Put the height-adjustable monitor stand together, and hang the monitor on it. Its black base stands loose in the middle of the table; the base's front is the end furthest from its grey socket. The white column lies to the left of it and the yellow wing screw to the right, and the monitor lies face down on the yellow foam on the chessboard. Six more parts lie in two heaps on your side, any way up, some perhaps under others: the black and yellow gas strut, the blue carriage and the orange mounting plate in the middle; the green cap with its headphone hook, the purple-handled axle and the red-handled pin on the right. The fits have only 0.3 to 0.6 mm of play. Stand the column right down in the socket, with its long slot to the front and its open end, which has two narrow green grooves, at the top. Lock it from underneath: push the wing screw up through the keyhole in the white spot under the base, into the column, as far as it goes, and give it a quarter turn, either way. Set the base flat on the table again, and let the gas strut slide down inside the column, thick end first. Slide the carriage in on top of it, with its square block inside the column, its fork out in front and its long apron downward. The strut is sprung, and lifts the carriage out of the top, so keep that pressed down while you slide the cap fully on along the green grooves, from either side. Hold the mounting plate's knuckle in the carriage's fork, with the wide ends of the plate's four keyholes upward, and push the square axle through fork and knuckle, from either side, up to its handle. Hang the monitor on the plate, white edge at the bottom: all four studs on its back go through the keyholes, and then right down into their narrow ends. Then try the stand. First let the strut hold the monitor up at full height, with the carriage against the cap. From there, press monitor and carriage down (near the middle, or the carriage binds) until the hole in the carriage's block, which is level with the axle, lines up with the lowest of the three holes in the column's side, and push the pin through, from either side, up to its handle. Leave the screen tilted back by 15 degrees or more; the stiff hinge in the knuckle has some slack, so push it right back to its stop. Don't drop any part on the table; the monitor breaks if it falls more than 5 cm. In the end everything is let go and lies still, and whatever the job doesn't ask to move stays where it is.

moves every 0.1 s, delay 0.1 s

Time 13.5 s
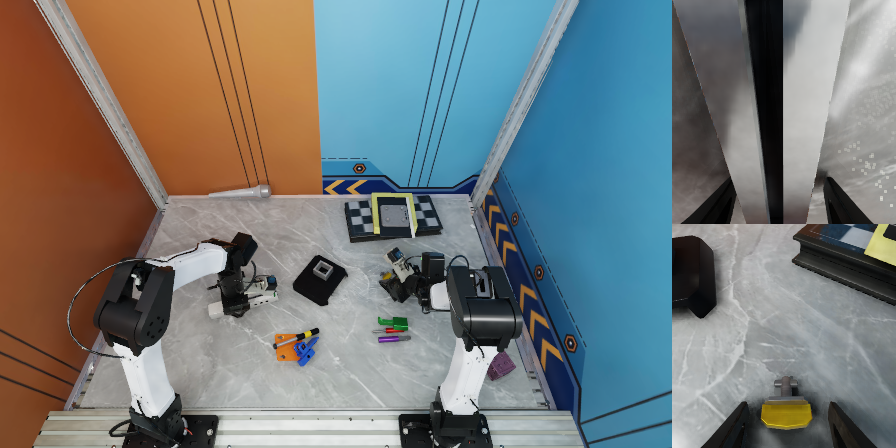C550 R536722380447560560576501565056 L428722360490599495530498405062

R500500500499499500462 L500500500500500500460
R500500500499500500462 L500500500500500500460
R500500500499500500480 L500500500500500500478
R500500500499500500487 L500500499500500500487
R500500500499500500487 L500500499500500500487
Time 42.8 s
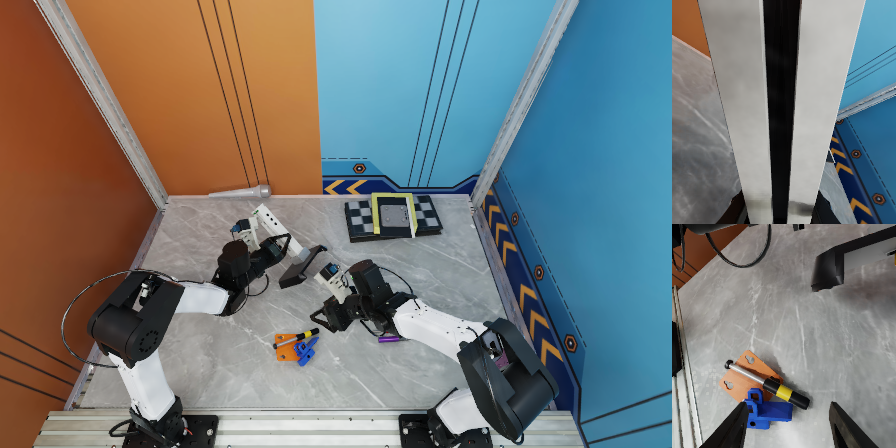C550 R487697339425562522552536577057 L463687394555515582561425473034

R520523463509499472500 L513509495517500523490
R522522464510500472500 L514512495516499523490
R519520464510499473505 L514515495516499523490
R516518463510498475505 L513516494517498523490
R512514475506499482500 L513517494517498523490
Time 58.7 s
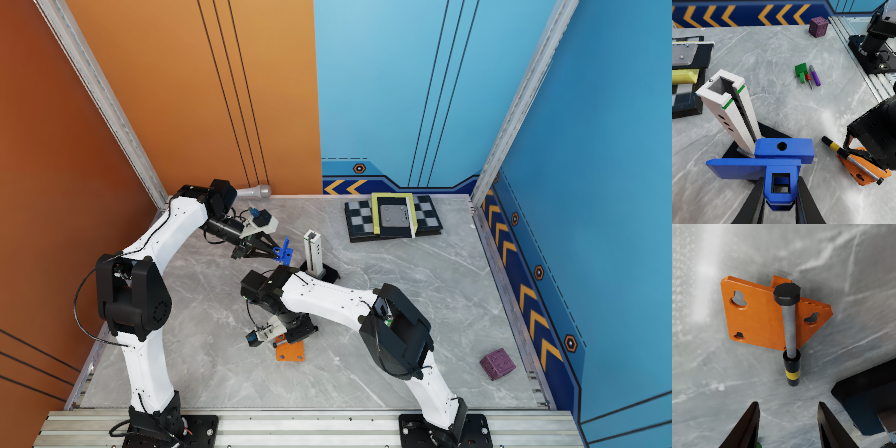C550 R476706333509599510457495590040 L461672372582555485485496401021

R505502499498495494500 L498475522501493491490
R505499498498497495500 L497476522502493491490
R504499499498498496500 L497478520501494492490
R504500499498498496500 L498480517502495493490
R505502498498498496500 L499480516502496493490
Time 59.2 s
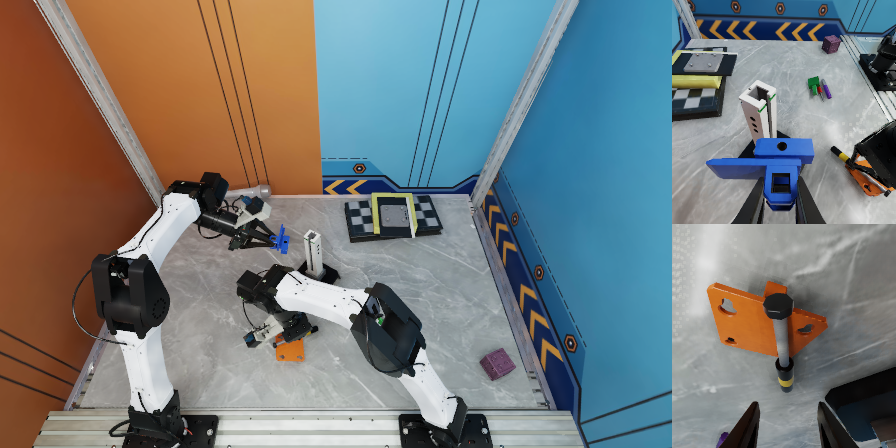C550 R475707334511599510454496589040 L460668377586550490491495400021

R504502498498498497500 L499482514502496494490
R503502499 L498482514502496494490
L498482514503496494490
L498483514503496494490
L499485512503497495490
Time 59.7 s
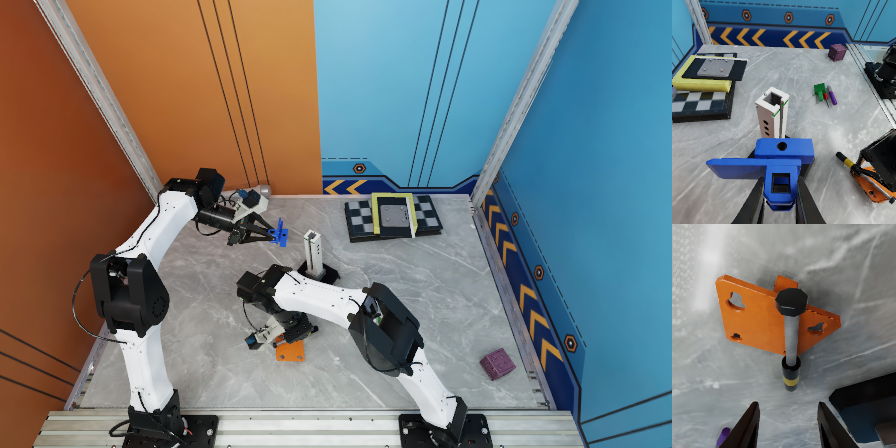C550 R476708334514599508452499588040 L459665381588547494496495400021

L500486510503498495490
L500486508503499496490
L501487507503499496490
L500487507503499496490
L500488506502499496490
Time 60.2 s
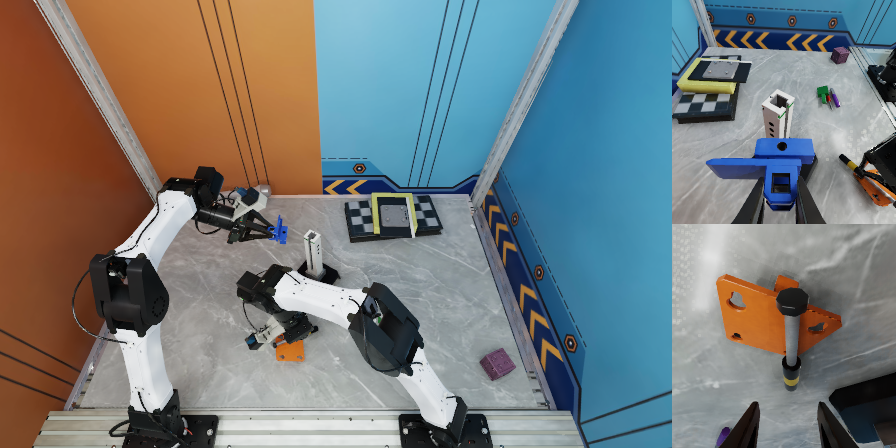C550 R476708333514599508452500588040 L459665382589545495497496400021

L500489506502499497490
L500492504
L501497502
hold
hold
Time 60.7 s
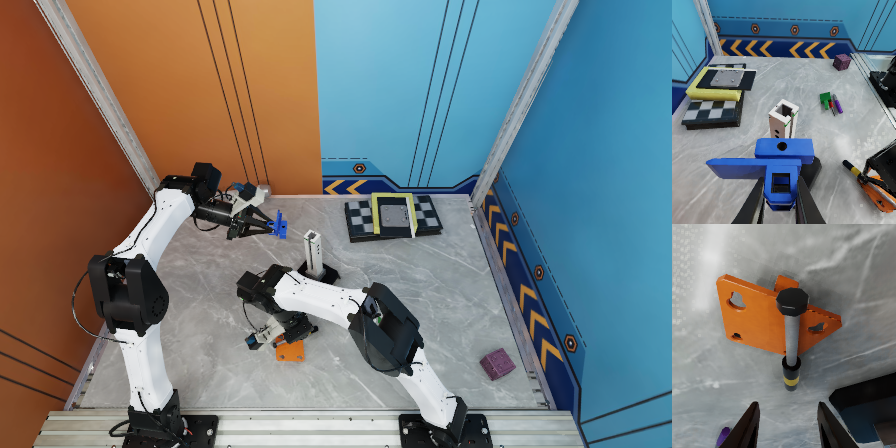C550 R476708334514599508452500588040 L459661383590543497498498400021

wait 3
R497507503502500499500
R495515505504498498500
R495514505504499499500
R496516503503499499500
R498515500
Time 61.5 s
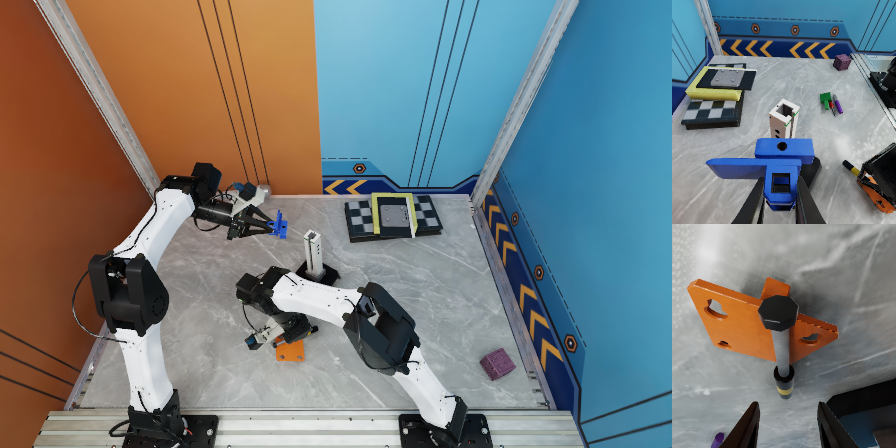C550 R475710335515598510452498588040 L459662383590543497498497400021

R500516498
R503518496
R503516496499499498500
R504515497
R503514497
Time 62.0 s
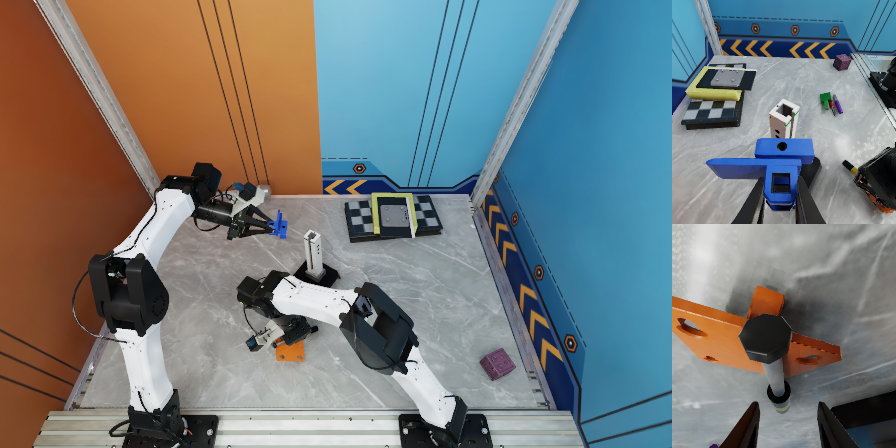C550 R475714336515598511452497588040 L459662383590543497498497400021

R505515496
R505515497499499497500
R504512497
R504509497
R503506498
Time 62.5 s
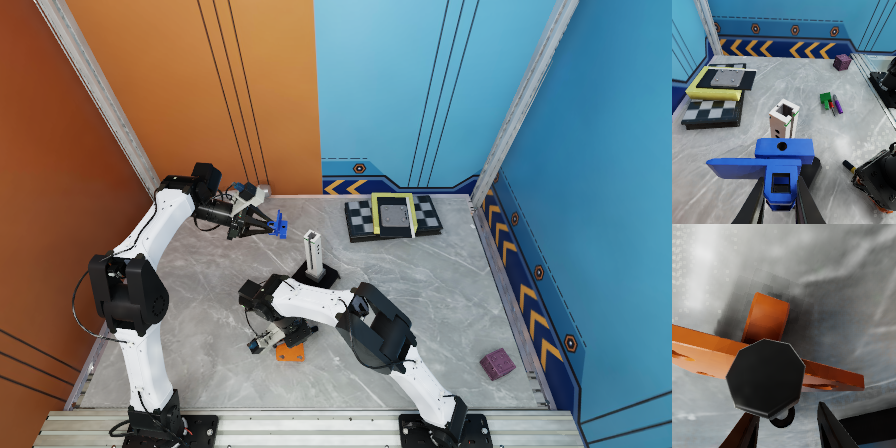C550 R476717335516598511452498588040 L459662383590543497498497400021

R503504498
R503504498
R503504498
R503504498
R503504498
R502502498
R501501498
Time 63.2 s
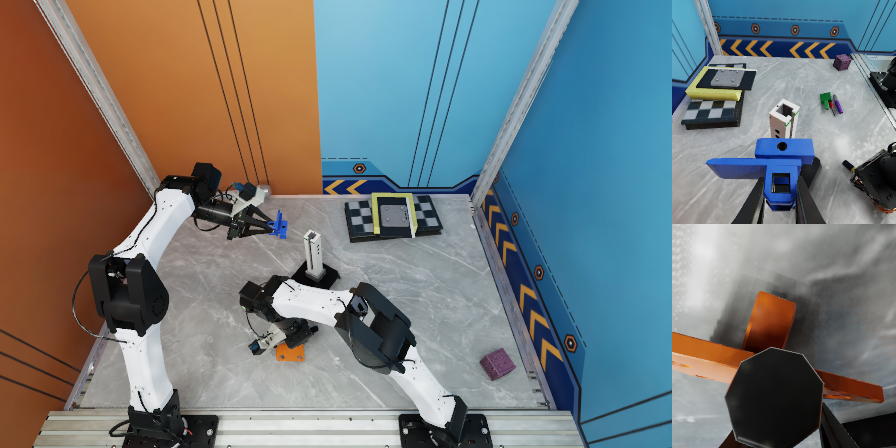C550 R476719335517598511451499587040 L459662383590543497498497400021

R500501499
hold
hold
R500500500500500500466
R500500500500500500466
R500500500500500500483
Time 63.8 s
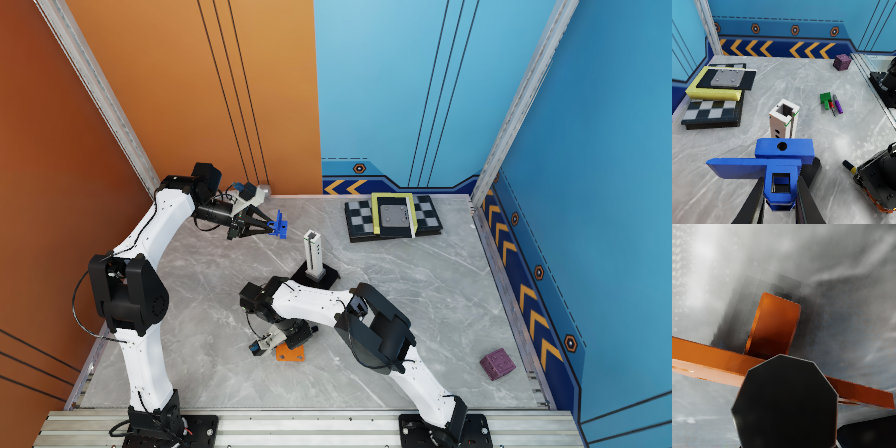C550 R476719335517598511451499587023 L459662383590543497498497400021

R500500499500500500491
R500500500500500500491
R500500500500500500491
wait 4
R502487497499500500490
R504474495497500499490
R508457498495503507490
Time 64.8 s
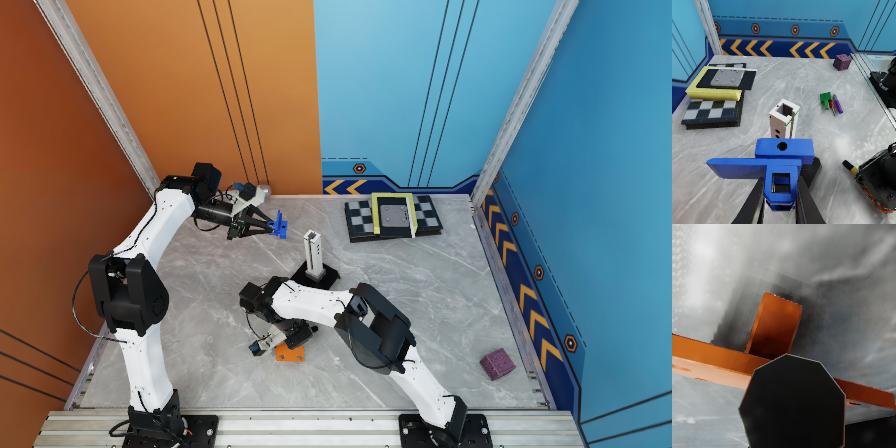C550 R477719335517598510451499587015 L459662383590543497498497400021

R509440501494505516490
R512429505493507524490
R515424509493509528490
R515429510492509528490
R512437509491508526490
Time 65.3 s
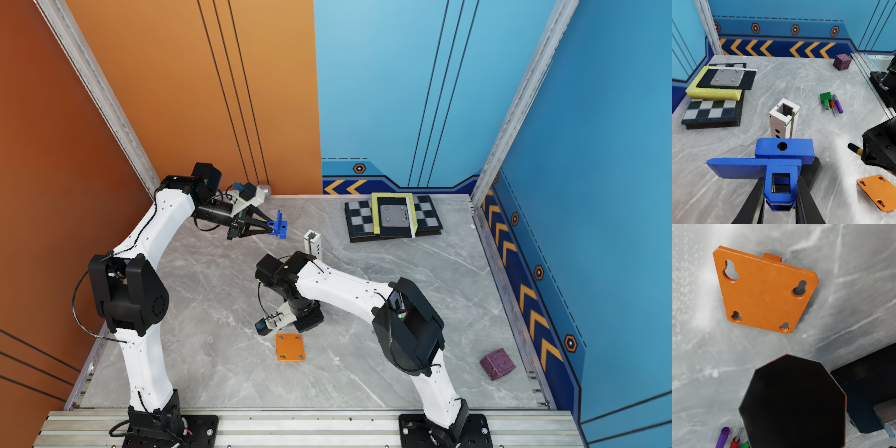C550 R482700338499600505458495591015 L459662383590543497498497400021

R509442510490508526490
R506442512491508527490
R501436517493508530490
R498432519495508532490
R494431522495508532490
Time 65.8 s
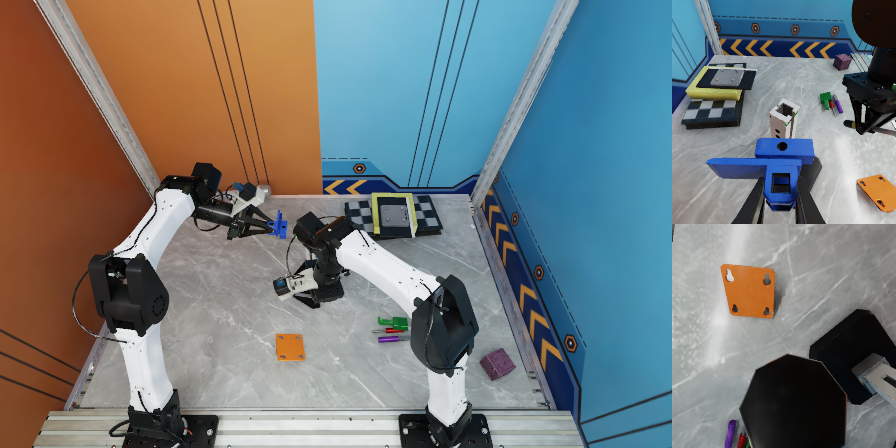C550 R487686344476597496471497596015 L459662383590543497498497400021

R493433523495508532490
R491435526495508532490
R490442528494508531490
R487448532493508530490
R486452535492509530490
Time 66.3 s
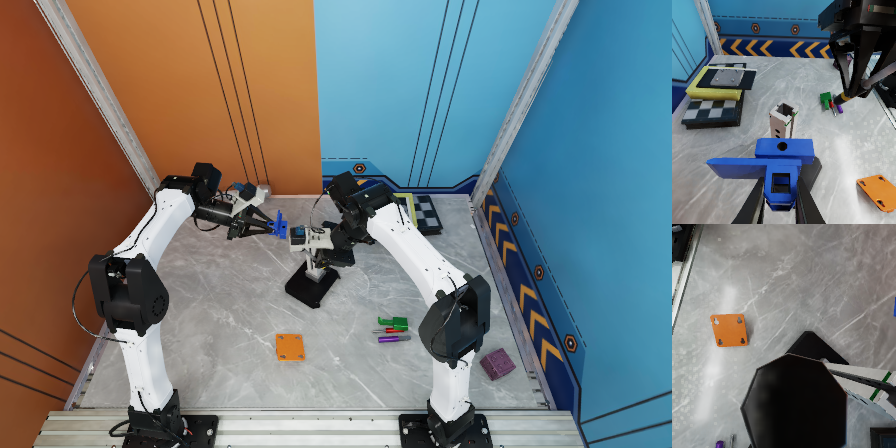C550 R488666356445583498486493599015 L459662383590543497498497400021

R485455536493509529490
R486455536495508527490
R486458531497506524490
R487463529499505522490
R488469525499504519490
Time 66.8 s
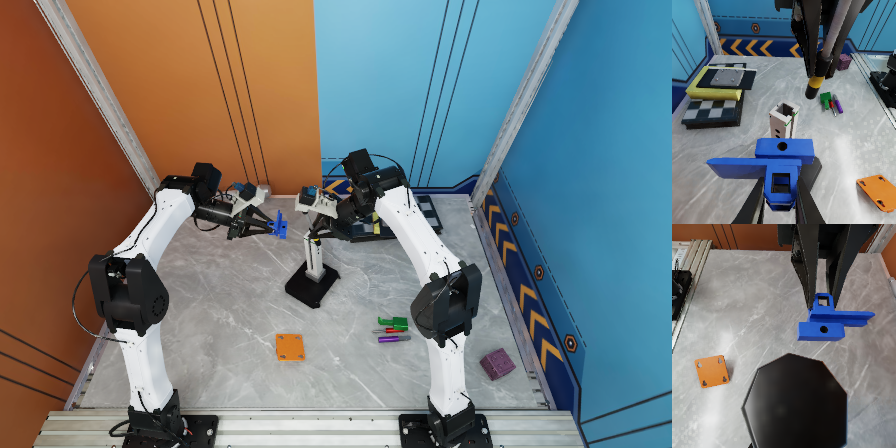C550 R484656372424565500500500600015 L459662383590543497498497400021

R490471524500504518490
R491471523501503516490
R493472519501503514490
R495477513502501512490
R497482508503501509490
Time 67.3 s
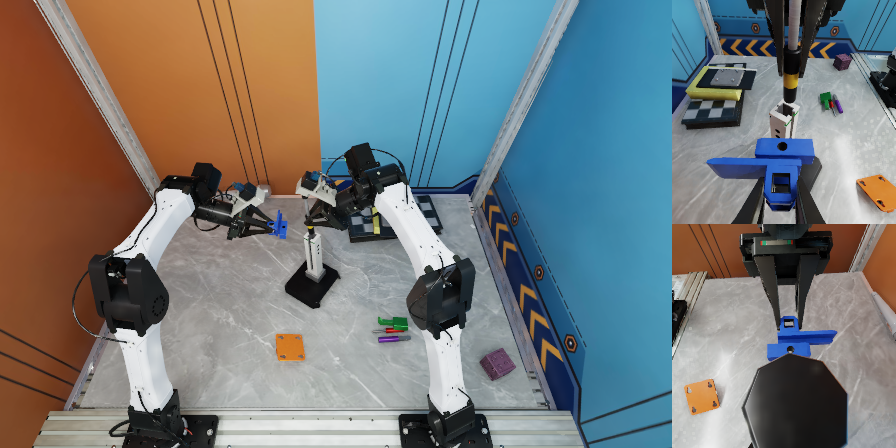C550 R481654379417556503505503600015 L459662383590543497498497400021

R499487505503500508490
R500491504502500506490
R501488503503500506490
R501484503504500507490
R501483502504500507490
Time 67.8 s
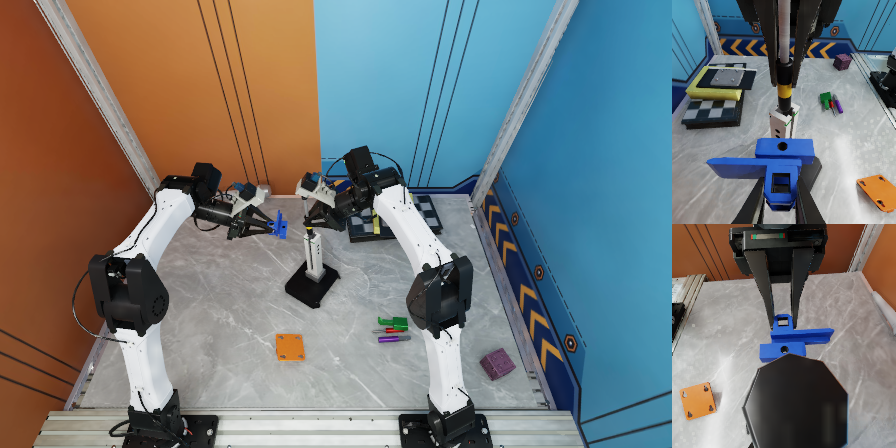C550 R481656381416555502506505600015 L459662383590543497498497400021

R501479501504500507490
R502476501505500506490
R503476500504500506490
R503476500504500506490
R503476500504500506490
R502476499504500505490
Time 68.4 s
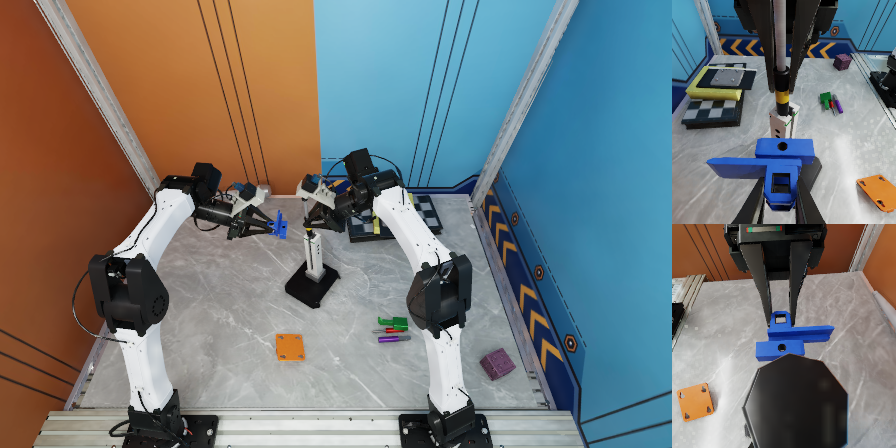C550 R481658381416554502506505600016 L459662383590543497498497400021

R501479498504500505490
R499483498503499503490
R499489499502499502490
R500497500
R500504500
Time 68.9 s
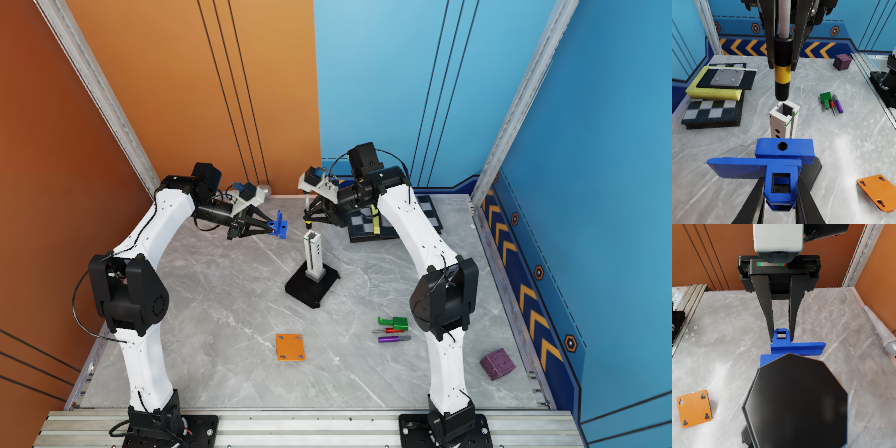C550 R481651381413549504505501600016 L459662383590543497498497400021

R501506501
R501506501
R500505501
R500505501
R500504502
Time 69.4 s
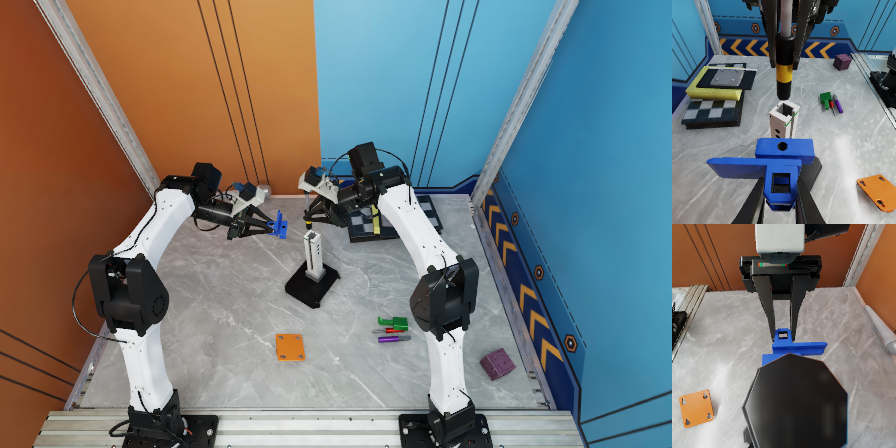C550 R481651381413549504505502600016 L459662383590543497498497400021

R500505502
R499504502
R500505502
R500505502
R499504502
R500504502
R500502501
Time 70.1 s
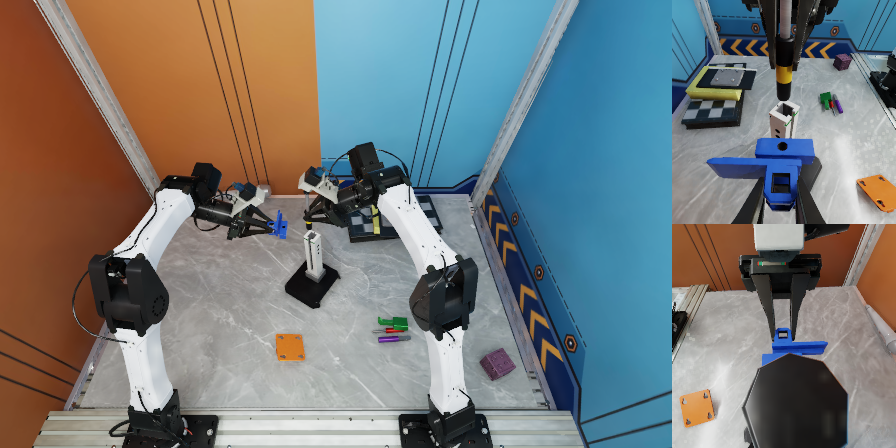C550 R481652381413549504505502600016 L459662383590543497498497400021

hold
hold
hold
R503503500502502500490
R505506499503503501490
R507507498503504501490
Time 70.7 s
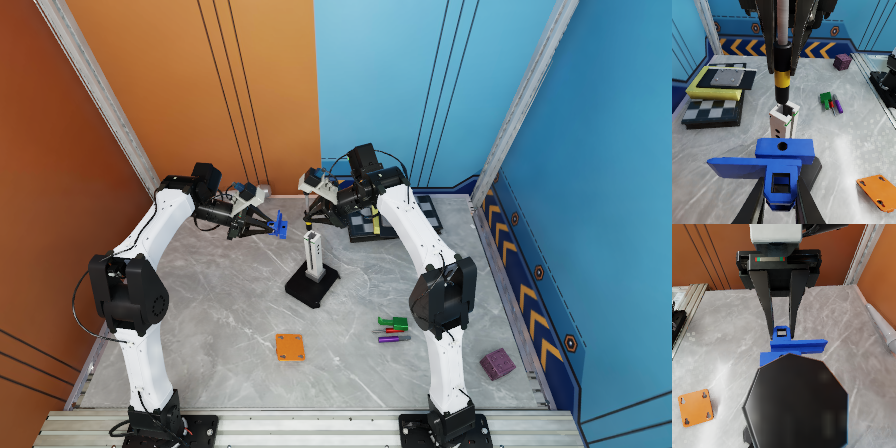C550 R481654381413550503505503600016 L459662383590543497498497400021

R506497498505503501490
R504488499506502502490
R502489499505501502490
R503494497503501502490
R503495497503501501490
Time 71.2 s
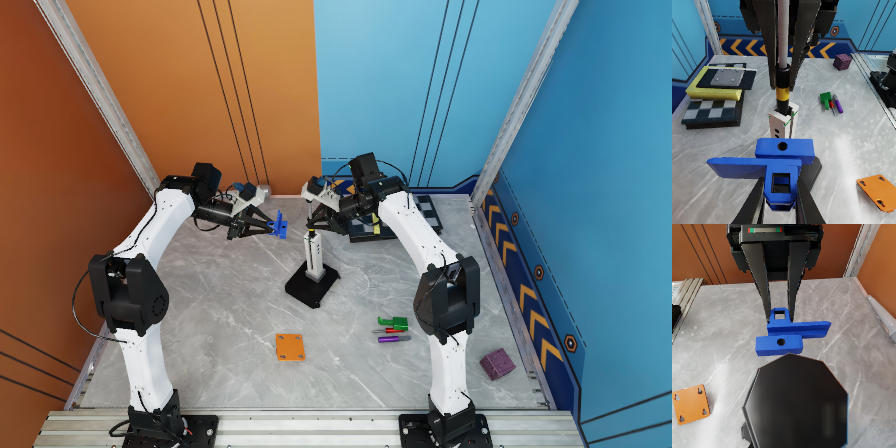C550 R482659381414551505507503600016 L459662383590543497498497400021

R503492496503501501490
R502487497504501502490
R502486497504501502490
R502486497503501502490
R502486496503501502490
